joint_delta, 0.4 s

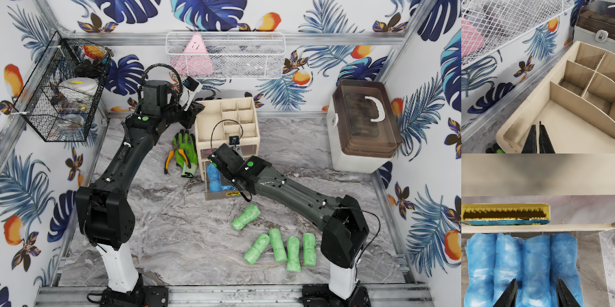R joints 49 110 96 -48 26 37, 365 -1 168, 59 3 -80, 8 -100 2, 39. L joints -12 111 105 -23 31 19, 530 113 295, 63 -64 -44, -73 -68 -4, 5. Camera -86 26 944, 56 -1 -83, -1 -100 1

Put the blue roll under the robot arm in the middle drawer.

R494424461399545627525 L501509492466496497501
